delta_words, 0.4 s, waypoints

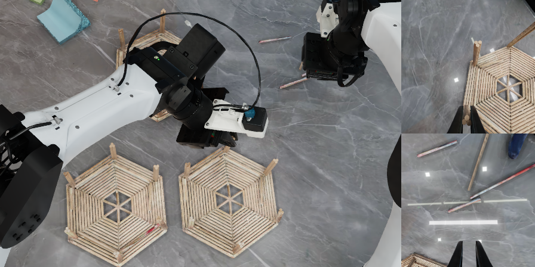R 253 792 418, -9 99 9, 99 10 -6, 17. L 95 797 289, 62 76 -20, -33 2 -94, 10. Camera 875, 5 94 35, 100 -5 0

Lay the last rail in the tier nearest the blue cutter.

R right 13 down 24 away 99 tipnear 1 cw 16 open 1 L right 0 close 3
